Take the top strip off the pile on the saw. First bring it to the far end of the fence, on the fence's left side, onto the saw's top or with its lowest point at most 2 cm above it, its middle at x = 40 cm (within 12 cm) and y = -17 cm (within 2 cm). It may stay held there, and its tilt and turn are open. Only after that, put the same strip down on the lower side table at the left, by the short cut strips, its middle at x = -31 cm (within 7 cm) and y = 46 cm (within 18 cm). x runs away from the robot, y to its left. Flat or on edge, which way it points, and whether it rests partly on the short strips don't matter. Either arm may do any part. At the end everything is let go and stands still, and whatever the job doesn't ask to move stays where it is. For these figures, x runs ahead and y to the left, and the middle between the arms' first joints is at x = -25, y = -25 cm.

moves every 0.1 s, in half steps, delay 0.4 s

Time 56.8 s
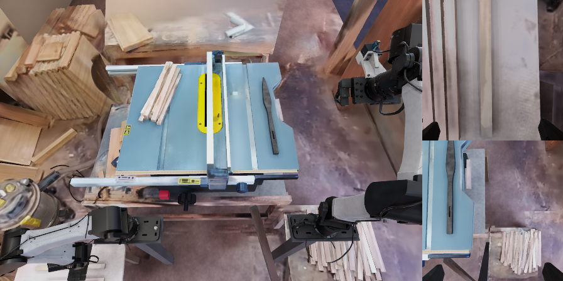C558 R600635369500588548600499502095 L355804281461592499497499600094

L491492498
L503500504
L507502505
L507502503
L505502503
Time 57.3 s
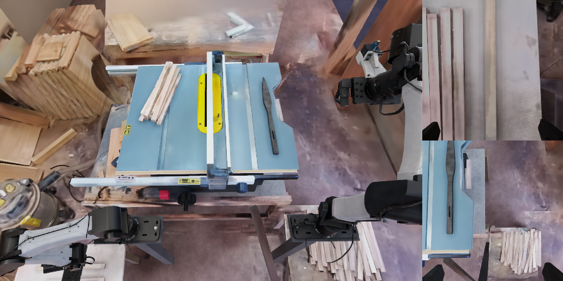C558 R600635369500588548600499502095 L350800279456590498497500600094

L504502501
L502502502
hold
hold
hold
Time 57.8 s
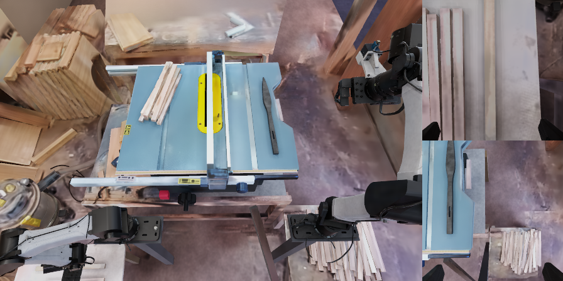C558 R600635369500588548600499502095 L351800279457590499497500600094

hold
hold
hold
hold
hold
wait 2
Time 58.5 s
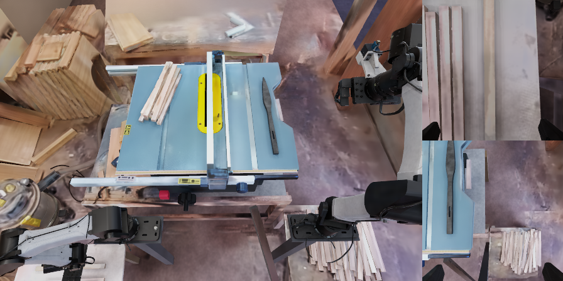C558 R600635369500588548600499502095 L351801280458591499497500600094

hold
hold
hold
hold
hold
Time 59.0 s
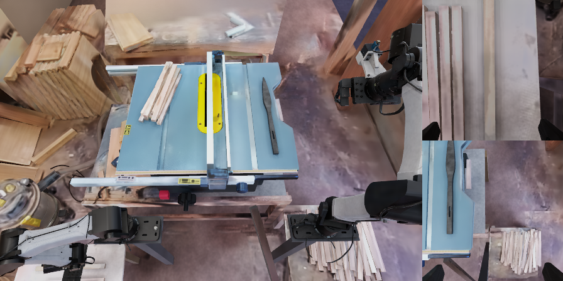C558 R600635369500588548600499502095 L351801280458591499497500600094

hold
hold
hold
hold
hold
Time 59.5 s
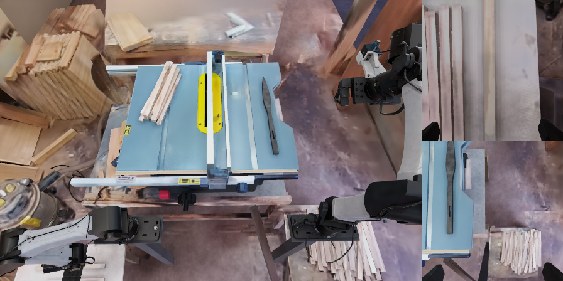C558 R600635369500588548600499502095 L351801280458591499497500600094

done
